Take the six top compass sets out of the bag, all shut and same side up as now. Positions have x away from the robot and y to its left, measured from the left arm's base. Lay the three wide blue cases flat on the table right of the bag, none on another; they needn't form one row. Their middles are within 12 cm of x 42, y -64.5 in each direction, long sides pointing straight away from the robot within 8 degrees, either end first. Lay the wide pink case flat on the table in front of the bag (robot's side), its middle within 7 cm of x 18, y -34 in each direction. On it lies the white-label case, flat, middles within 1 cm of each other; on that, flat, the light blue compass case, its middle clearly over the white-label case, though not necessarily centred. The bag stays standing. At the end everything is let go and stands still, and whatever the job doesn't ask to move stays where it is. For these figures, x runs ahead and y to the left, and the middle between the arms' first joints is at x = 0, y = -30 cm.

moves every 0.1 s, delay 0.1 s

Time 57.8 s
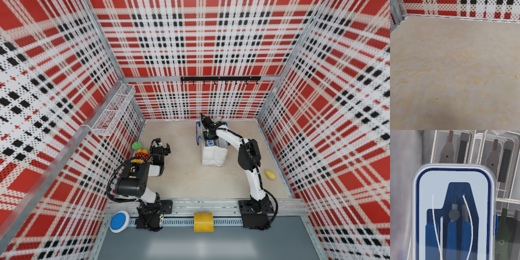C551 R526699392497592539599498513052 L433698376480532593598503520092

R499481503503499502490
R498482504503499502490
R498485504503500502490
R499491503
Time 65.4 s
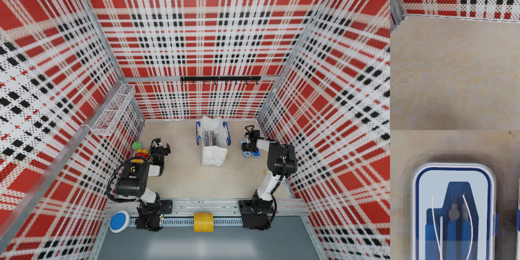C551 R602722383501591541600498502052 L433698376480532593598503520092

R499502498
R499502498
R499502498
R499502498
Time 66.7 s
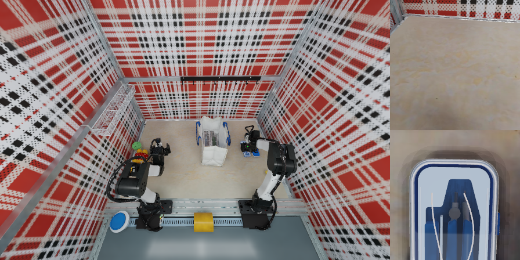C551 R602723383500592540600499502064 L433698376480532593598503520092

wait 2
R500488497
R500477494
R499457489
R499437488
R491419496505501499500
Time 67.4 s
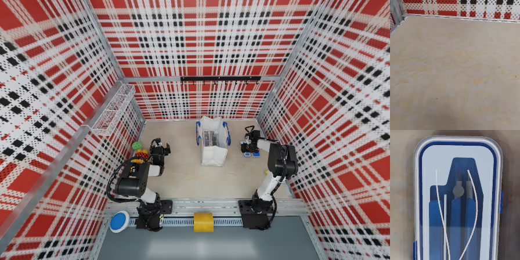C551 R601720378499593536600500502064 L433698376480532593598503520092

R483413504506501499500
R477416505504501499500
R471423502
R472426498499503500500
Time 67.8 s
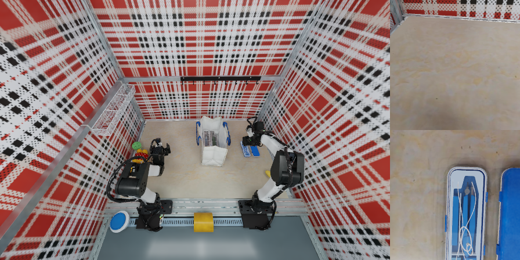C551 R596696381498591541600500505064 L433698376480532593598503520092

R473425495499505499500
R470427495499505499500
R466432495498506499500
R460445496498506501494
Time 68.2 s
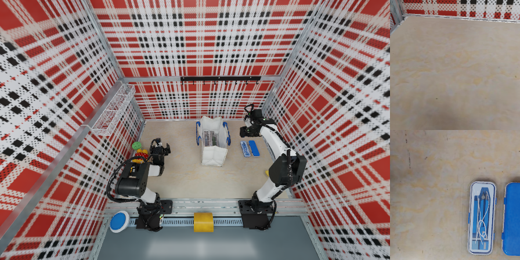C551 R585672383498590543600500505064 L433698376480532593598503520092

R455456496498507502494
R457470495500507502500
R460476497502507503500
R464481499504507503500
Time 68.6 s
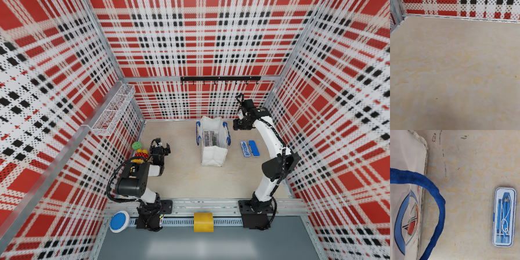C551 R569658383496590543600502506059 L433698376480532593598503520092

R477484502504507502500
R474487506506507503500
R469488507508507503500
R461488509509507504500
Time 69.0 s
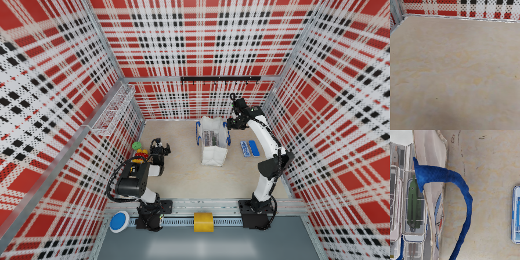C551 R559656382495590544600505503059 L433698376480532593598503520092

R468487510509505504500
R469491514508506503500
R469497515507507502500
R463502516506507501500
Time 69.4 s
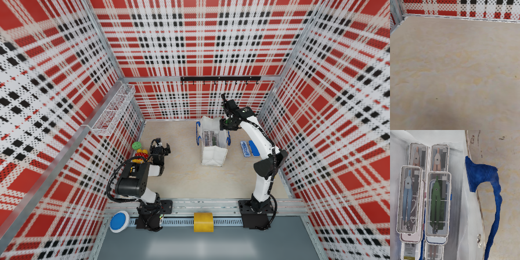C551 R547657382493589545600506502059 L433698376480532593598503520092

R470502511504505501500
R478510509501505499500
R486517507499506497500
R487525507496506496500
